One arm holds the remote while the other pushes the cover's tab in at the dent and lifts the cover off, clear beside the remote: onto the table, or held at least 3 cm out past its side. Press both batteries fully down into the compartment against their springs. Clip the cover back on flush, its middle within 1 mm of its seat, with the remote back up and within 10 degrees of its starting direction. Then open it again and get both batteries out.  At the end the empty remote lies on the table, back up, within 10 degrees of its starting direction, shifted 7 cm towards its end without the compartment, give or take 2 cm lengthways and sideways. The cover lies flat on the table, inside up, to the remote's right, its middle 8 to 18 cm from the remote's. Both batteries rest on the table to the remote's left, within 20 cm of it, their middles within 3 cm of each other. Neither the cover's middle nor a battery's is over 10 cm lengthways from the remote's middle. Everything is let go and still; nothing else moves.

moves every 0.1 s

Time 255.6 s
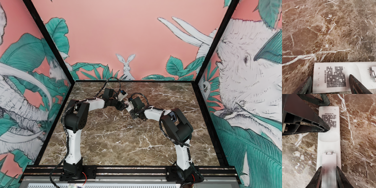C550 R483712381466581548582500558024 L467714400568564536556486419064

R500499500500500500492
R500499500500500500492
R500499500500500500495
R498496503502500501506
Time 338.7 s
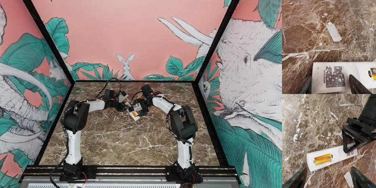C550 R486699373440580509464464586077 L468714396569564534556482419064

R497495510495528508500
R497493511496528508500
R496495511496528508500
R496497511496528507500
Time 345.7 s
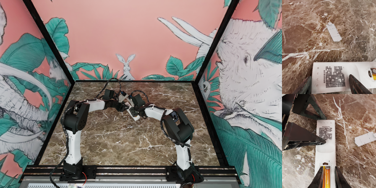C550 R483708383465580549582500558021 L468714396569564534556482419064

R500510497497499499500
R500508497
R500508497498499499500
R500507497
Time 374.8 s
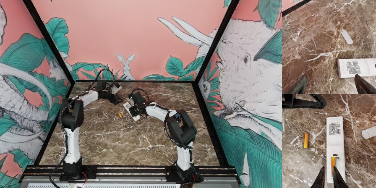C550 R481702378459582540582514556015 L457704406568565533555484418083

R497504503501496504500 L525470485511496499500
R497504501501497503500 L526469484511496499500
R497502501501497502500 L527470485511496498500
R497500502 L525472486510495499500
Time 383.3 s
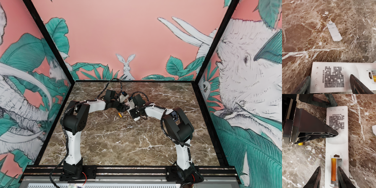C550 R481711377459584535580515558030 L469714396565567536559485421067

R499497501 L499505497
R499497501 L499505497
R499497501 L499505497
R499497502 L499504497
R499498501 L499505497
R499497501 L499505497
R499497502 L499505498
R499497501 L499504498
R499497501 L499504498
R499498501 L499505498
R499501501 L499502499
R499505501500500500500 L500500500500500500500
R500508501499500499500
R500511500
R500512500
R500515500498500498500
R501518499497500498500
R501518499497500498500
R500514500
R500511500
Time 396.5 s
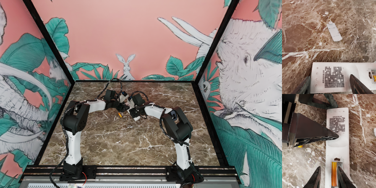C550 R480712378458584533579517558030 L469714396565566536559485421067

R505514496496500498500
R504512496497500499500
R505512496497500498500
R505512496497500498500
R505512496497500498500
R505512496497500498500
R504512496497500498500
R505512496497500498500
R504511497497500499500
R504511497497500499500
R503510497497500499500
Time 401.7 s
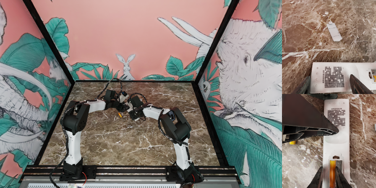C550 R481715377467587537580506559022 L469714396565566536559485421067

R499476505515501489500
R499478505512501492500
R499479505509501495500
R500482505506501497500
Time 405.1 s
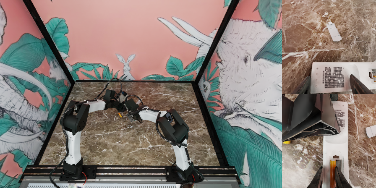C550 R481714376480586547579485560022 L469714396566566536559484421067

R498494502503501498500
R498497501503500497500
R498498501502500497500
R498498501502501497500
R498497501502501498500
R498497501502500498500
R498497501502500498500
R498497501502501498500
R498497501502501498500
R498497501502501498500
R498497501502500498500
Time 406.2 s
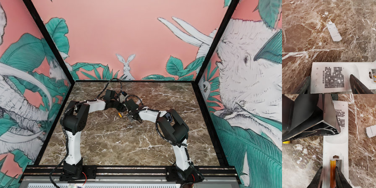C550 R481714376481586548579485560022 L469714396566566536559484421067

R498497501502500498500
R498497501
R498497501
R498497502
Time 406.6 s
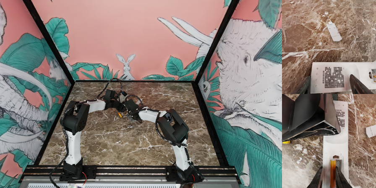C550 R481714376481586548579484560022 L469714396566566536559484421067

R498497502
R498498501
R498498501
R498498501
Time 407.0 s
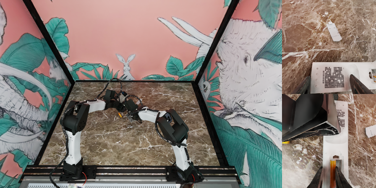C550 R481714376482586548579483559022 L469714396566566536559484421067

R498498502501500500514
R498498501501500500508
R499498502
R500498502
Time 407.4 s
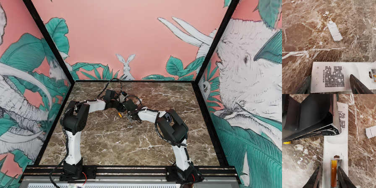C550 R481714376482586549578482560031 L469714396565567536560485421067

R500498502
R500499502
R500498502
R500481503500500507500
R500464505499500514500
R500461507497500519500
R500459508496501522500
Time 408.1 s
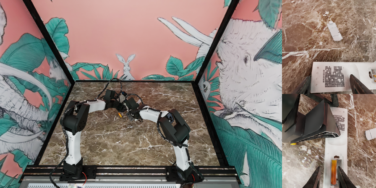C550 R480710377475585546579490561031 L469714396565567536560485421067

R501465510495502524500
R499473509494502524500
R498484508494502524500
R498490506494502522500
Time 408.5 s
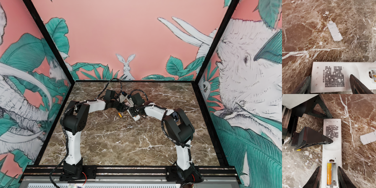C550 R481706381460581542580508559031 L469714396565567536560485421067

R498495504494502519500
R498493502496501514500
R498496501497501510500
R500501499497501506500
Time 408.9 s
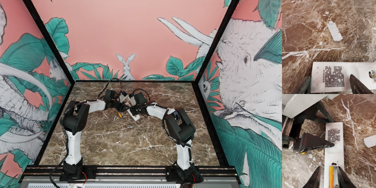C550 R480705382452578540579518559031 L469714396565567536560485421067

R503506498497502504500
R504509498496502503500
R505510498496502502500
R504508499496502502500
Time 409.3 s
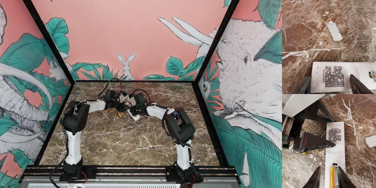C550 R480706381452578540579519559031 L469714396565567536560485421067

R504507499497502502500
R504505499497502503500
R505505500497502503500
R505505500497502503500
R505505499497502502500
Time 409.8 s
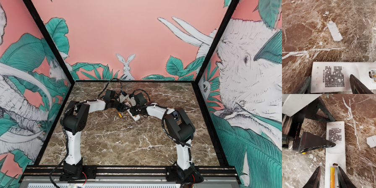C550 R480706381451578539579519559030 L469714396565567536560485421067

R505505499497502502500
R505505499497502502500
R505505499497502502500
R505505500497502502500
R505505499497502502500
R505505499498502502500
R504505499498501502500
R504504499
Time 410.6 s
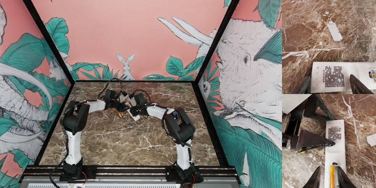C550 R480707381451578539579520558030 L469714396565567536560485421067

R503502501
R503502500
R504502500
R504502500
R504502500
R504502500
R503502500
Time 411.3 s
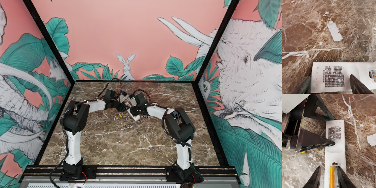C550 R480707381451578539579521558030 L469714396565567536560485421067

R503502500
hold
hold
hold
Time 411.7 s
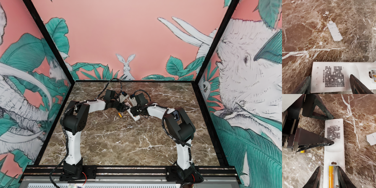C550 R481708381451578538579522558030 L469714396565567536560485421067

R500500500499501501495
R500500500499501500495
R501499500500501500490
R501499501500500500491
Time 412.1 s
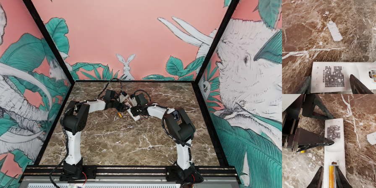C550 R481708381451578538579522557020 L469714396565567536560485421067

R501499501500500500495
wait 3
R501501498500499499500
R502502497499499498500
R503506497498499497500
R503509496497499497500
R503512496497499497500
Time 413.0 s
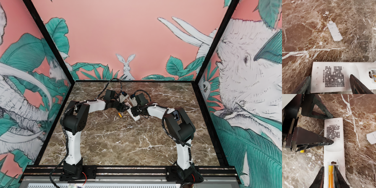C550 R481708381451578538579522557018 L469714396565567536560485421067

R503514496497499497500
R503513496497499497500
R503513496497499497500
R503513496497499497500
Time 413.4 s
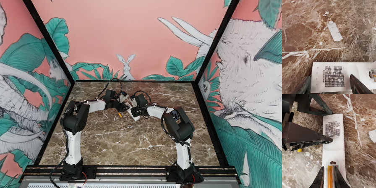C550 R481711381452580536580522556018 L469714396565567536560485421067

R503513496497499497500
R503510496498499497500
R502507497498499498500
R502505497
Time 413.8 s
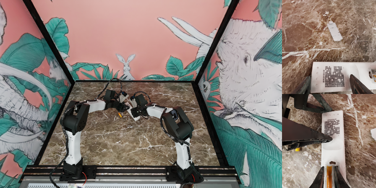C550 R481712380452580536580522556018 L469714396565567536560485421067

R502505497
R502506497
R502505497
R502505497
R502505497
R502505497
R502505497
R502505497
R502504498
R501502499
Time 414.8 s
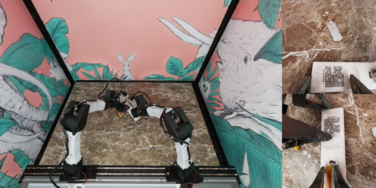C550 R482713380453581535579522557018 L469714396565567536560485421067

hold
hold
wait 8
R501501500500500500495
R500500501500500500495
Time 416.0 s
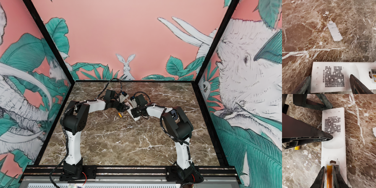C550 R481713380452581534579523557015 L469714396565567536560485421067

R501500501501500500493
R501500501501500499494
R501500501501500499495
R500500500501500500495
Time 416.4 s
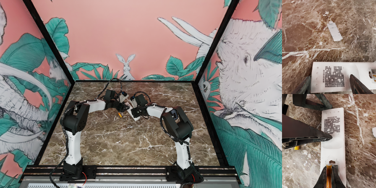C550 R482713380452581534579523557009 L469714396565567536560485421067

R500500500501500500495
R499490502502500501495
R498479504504500503506
R498472504505500503500
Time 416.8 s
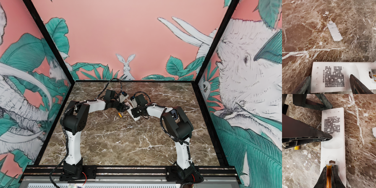C550 R482713380452581534579523557009 L469714396565567536559485421067

R498464504506500504500
R497458505506500504500
R497452505507500504500
R496451507507500505500
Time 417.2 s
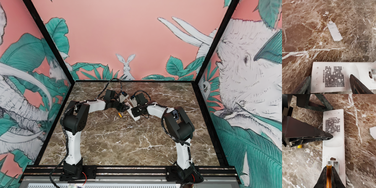C550 R482710379453582533579523557009 L469714396565567536559485421067

R496453507507500505500
R496466506506500504500
R496477505505500503500
R496481504505500503500
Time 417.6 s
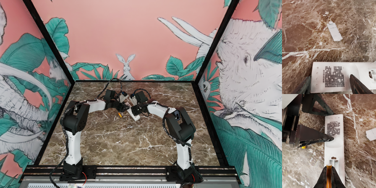C550 R482706380453582533579523557009 L469714396565567536559485421067

R496483505504500503500
R496486506504500503500
R496488506504500503500
R495491506504500503500
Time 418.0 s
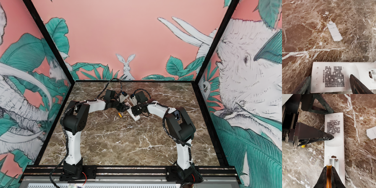C550 R483707379453582532579523557009 L469714396565567536559485421067

R495493506503500502500
R495495506503500502500
R495494506503500502500
R495492506504500503500
R495489507504500503500
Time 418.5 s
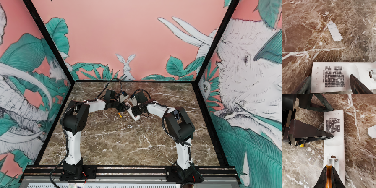C550 R483708379454583531579523556009 L469714396565567536559485421067

R495488507504500503500
R495488507504500503500
R495488507504500503500
R494488507505500503500
R494488507505500503500
R495489507504500503500
R495489507504500503500
R495489507504500503500
R495489506504500503500
R495490506504500503500
R495490506504500503500
R495490506504500503500
R495490506504500503500
R495490506504500503500
R496491505504500503500
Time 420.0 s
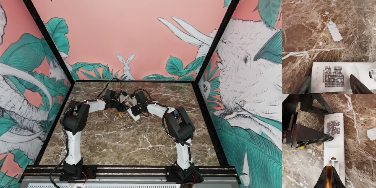C550 R482707380453582533579523557009 L469714396565567536559485421067

R497492504503500502500
R498494502
R499495500
R499495500
R499495500
R499495500
R499495500
R499495500
R499495500
R500496500
R500496500
R500496501
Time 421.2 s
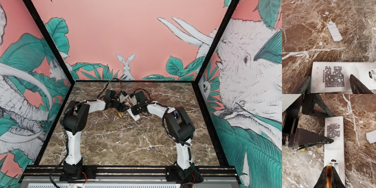C550 R482707381452581534579523557009 L469714396565567536559485421067

R500496500 L500493501501500500518
R500496500 L501487502503500499518
R500496500 L501473502504500498510
R500496500 L502459502506501497500
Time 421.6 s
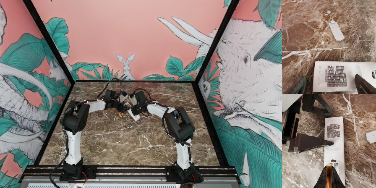C550 R482707381452581534579523557009 L468715396564567537561486422084

R500496500 L502459502505501497500
R500496500 L503458501505501497500
R501496501 L504463503505501496500
R500497500 L505468504505502496500
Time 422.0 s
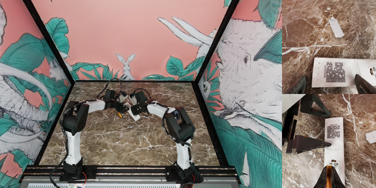C550 R482706381452581534579523557009 L467715395562569536561485422084

R500498500 L505470505505502496500
L506473505505502496500
L506476504504502496500
L506479504503502497500
L506482504503502497500
L505483504503502497500
L505483504503502497500
L505483504503502497500
L505483504503502497500
L505483504503502497500
L505482504503502497500
L505483504503502497500
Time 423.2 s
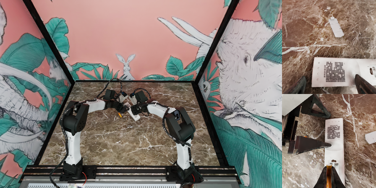C550 R481706381452581535579523557009 L467715395562570535561485422084

L505483504503501497500
L506483504503501496500
L506483504503501496500
L505483505503501496500
L505483505503501496500
L505483505503501496500
L506483504503501496500
L506483504503501496500
L505483504503501497500
L505483505503501496500
L505483505503501496500
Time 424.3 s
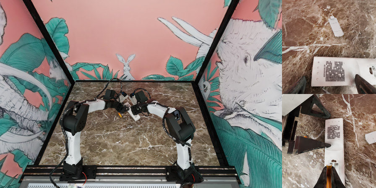C550 R481706381452581535579523557009 L467715395562570535561484422084

L505483505504501496500
L506483505504501496500
L506483505504501496500
L506483505504501496500
L505483505504501496500
L505483505504501496500
L505484505504501496500
L505484505504501497500
L505484505504501497500
L505484505504501497500
L505484505504501497500
L505484505504501497500
L504485505504501497500
L504486504503501497500
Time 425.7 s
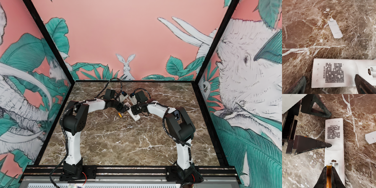C550 R481706381452581535579523557009 L468714395563569535560484422084

L503488503503500498500
L502489503503500498500
L502490503503500498500
L502490503503500498500
L502490503503500498500
L501490503503500498500
L501490503503500498500
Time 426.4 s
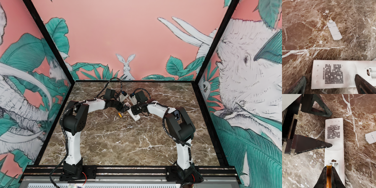C550 R482706381452581534579523557009 L468713395564569535560484422084

L501491503
L501492502
L500492502
L500492502
L500492502
L500492502
L500492502
L500492502
L500492502
L500493502
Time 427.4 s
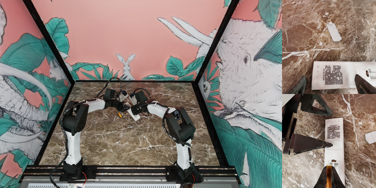C550 R482706381452581534579523557009 L468712396565568536560485421084

L500494501
L500498500
hold
hold
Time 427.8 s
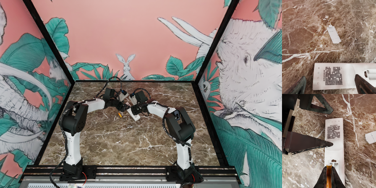C550 R482706381452581534579523557009 L469711396565567537559485421084

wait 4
L500502498
L500502499
L500502499
L497487500501500500500
L495472501504500499500
L496472500503500499500
L495466500504500499500
L493466500504500500500
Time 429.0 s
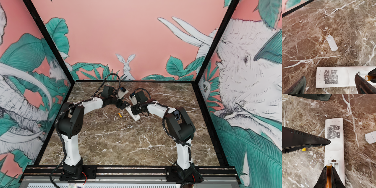C550 R482706381452581534579523557009 L469700397567562541559489420084

L493477500
L481482494500500503500
L470489488499501505500
L468495486498501505500
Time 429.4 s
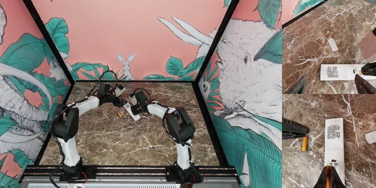C550 R482706381452581534579523557009 L464692396566561543560492420084

L464499481497502506500
L464503477497504507500
L462504475496504508500
L459502474497504508500
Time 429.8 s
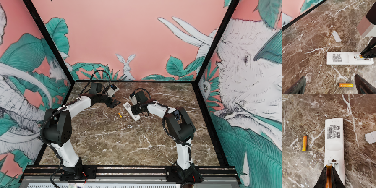C550 R482706381452581534579523557009 L452688392563564544560496420084

L459501474497505508500
L460502473497505507500
R488499504502500497500 L460502474497505507500
R475499507503501495500 L461501474496506507500
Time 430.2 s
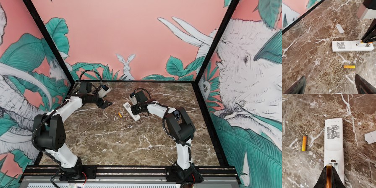C550 R481705381453580536579521557009 L438684387560566545559502419084

R464498511505502493500 L462498474497506507500
R459506509503502491500 L462498473496506507500
R465518506501503488500 L462495474497506507500
R472524505499505486500 L463494474497506507500
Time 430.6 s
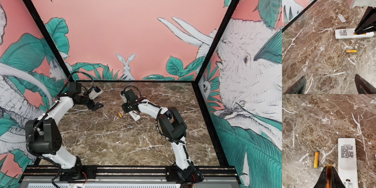C550 R466701385456579542579513560009 L425682382556570545558506419084

R478525504499505487500 L463493474497506507500
R483523503498505488500 L465494474497507506500
R487522502498504489500 L469495475496507505500
R492521502498504491500 L478498478496506503500
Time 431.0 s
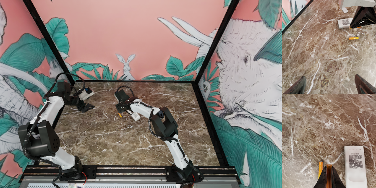C550 R458704386463582544581506558009 L412678377551573545555511418084

R497525499497503491500 L491501482496505501500
R499529497496502491500 L500502486495505500500
R500527497496502493500 L504508490494504498500
R501524497496501494500 L503513492492503498500
